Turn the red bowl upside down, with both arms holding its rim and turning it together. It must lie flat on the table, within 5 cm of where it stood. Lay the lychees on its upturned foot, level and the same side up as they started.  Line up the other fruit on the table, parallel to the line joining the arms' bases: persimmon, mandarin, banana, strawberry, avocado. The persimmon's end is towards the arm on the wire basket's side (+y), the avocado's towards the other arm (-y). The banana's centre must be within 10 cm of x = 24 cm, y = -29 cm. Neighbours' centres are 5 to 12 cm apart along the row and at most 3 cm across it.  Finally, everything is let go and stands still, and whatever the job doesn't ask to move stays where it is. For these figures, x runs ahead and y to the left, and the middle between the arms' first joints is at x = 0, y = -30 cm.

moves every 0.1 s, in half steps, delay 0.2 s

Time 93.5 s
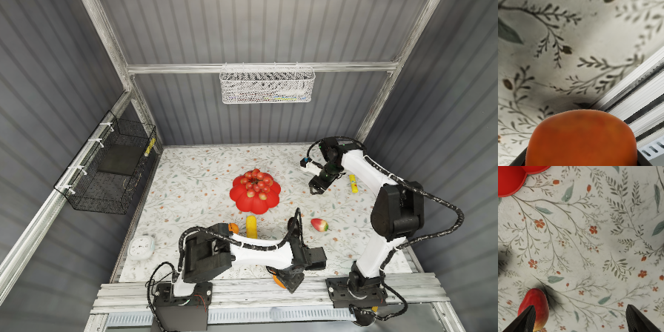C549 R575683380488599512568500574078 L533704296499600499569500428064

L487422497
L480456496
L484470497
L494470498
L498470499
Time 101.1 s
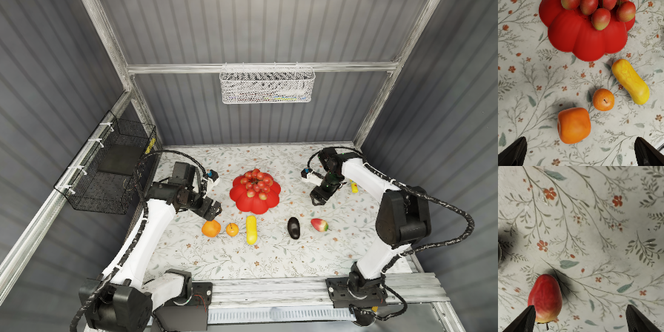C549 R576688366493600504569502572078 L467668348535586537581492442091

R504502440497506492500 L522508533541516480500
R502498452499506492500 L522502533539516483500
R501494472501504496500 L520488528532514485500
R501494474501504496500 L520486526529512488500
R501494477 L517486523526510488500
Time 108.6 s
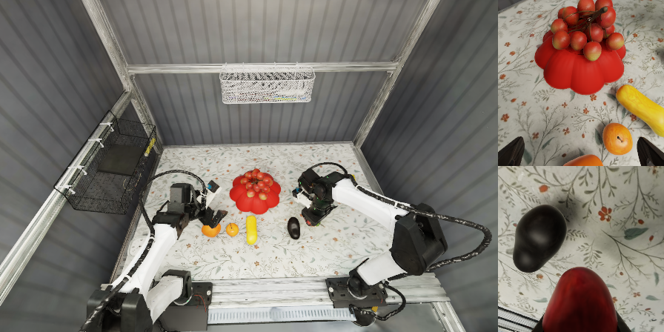C549 R563690345501600500581499559044 L471677354553564556572500431095

R422500507500546503500
R418502506500548503500
R424502505500544503500
R419508504500544503500
R418512506500548503500
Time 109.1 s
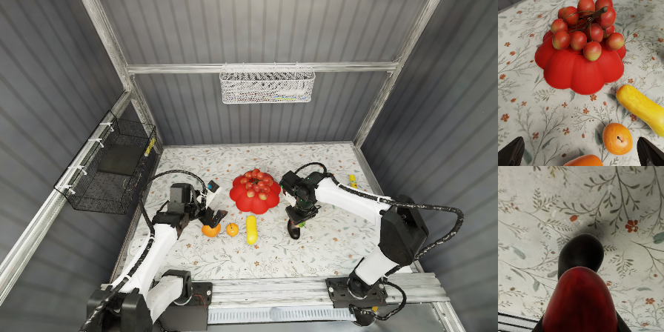C549 R547690343501600501593499537044 L471677354553564556572500431095

R422512507500542503500
R422526507500542503500
R424540505499542504500
R430542508499536504500
R445560511500528506500
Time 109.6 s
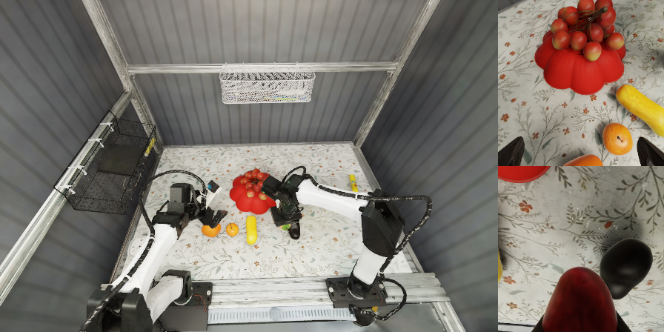C549 R535693342502600500598499518044 L471677354553564556573500431095

R458572514503522505500
R473558513503516505500
R482556508500510503500
R486548509500506503500
R488540508
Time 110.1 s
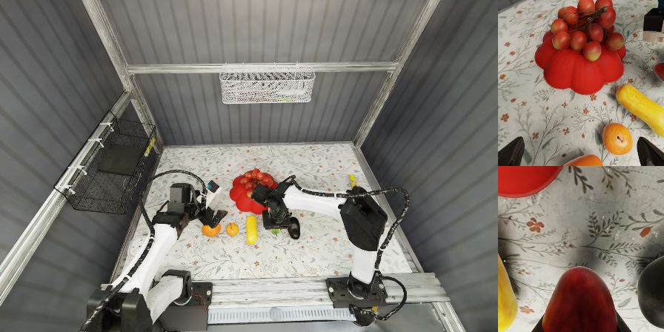C549 R528703341501600500600499505044 L471677354553564556573500431095

R491534508
R492526506500502500529
R493522505500502500529
R495520503498502499516
R499518502
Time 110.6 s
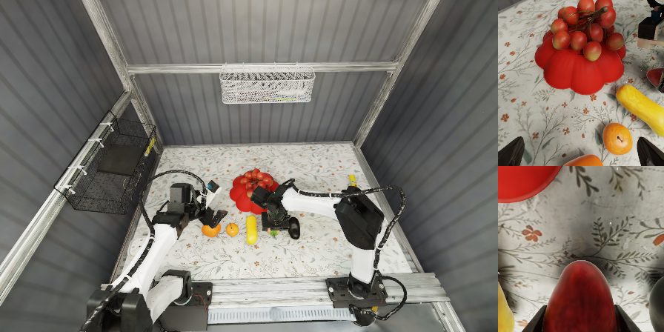C549 R527706342499600501600501504064 L471677354553564556573500431095

R499494502
R499468502
R497436503
R495410503
R497386500500502503516
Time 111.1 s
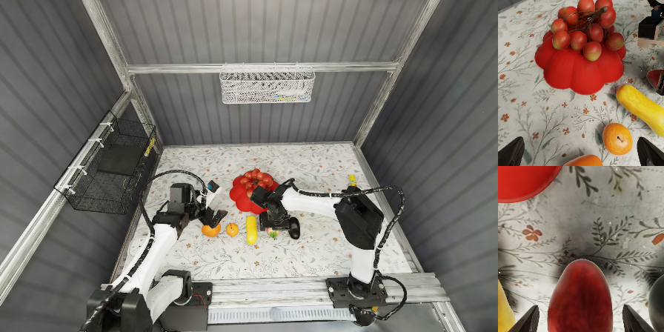C549 R527705342500600500600500504072 L471677354553564556573500431095

R503370497500502503516
R505372494499502502517
R509384492498500499509
R513426488495500496505
R516460485495500496500
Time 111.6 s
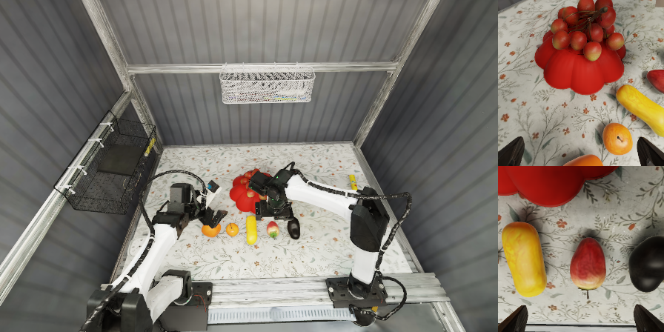C549 R524683344497600502600503503096 L471677354553564556573500431095

R513482488
R507486492
R503486497
R500486497
R498486499
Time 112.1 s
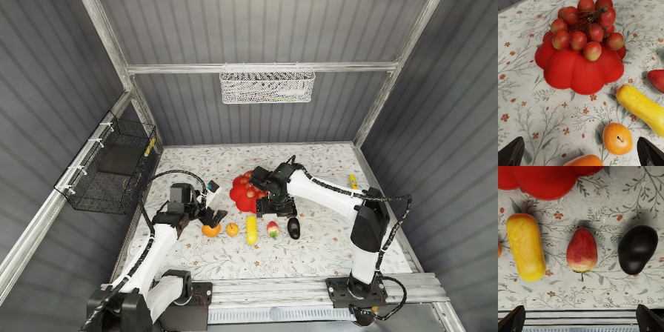C549 R526680343501600500600499503096 L471677354553564556573500431095

R497486500
R497490500
R496494502
R497498503
hold
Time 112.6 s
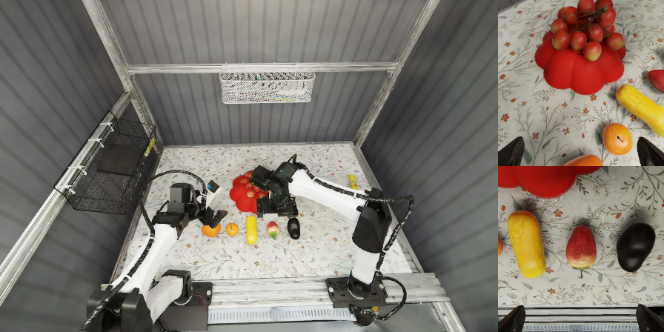C549 R527678342499600500600501503096 L471677354553564556573500431095

hold
hold
hold
hold
hold
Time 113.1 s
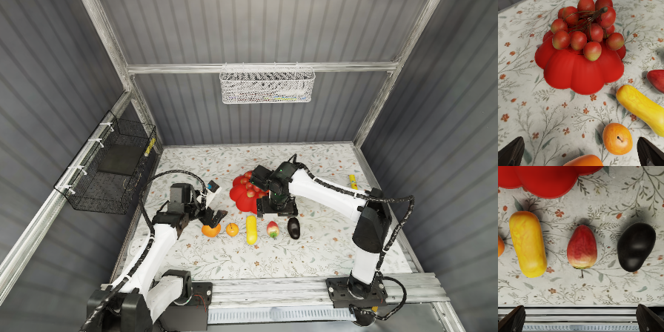C549 R526678342499600500600501503096 L471677354553564556573500431095

hold
hold
hold
hold
hold
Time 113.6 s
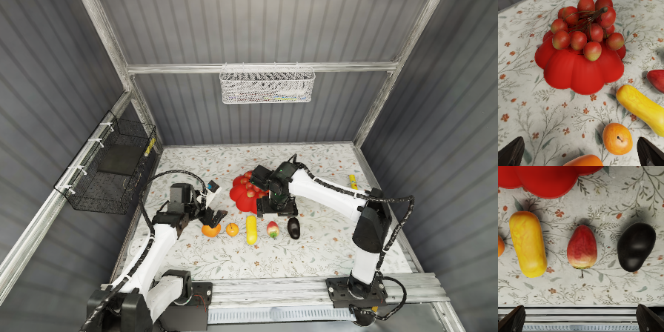C549 R526678342499600500600501503096 L471677354553564556573500431095

hold
hold
hold
hold
hold
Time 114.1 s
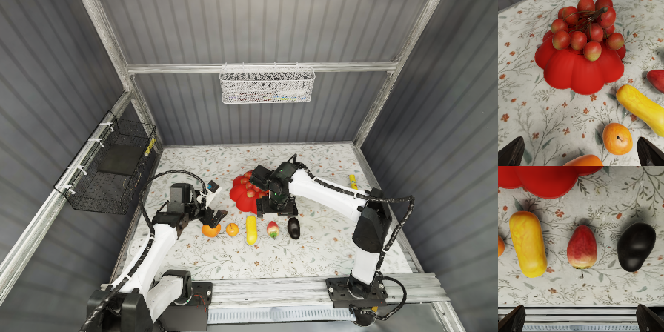C549 R526678342499600500600501503096 L471677354553564556573500431095

done
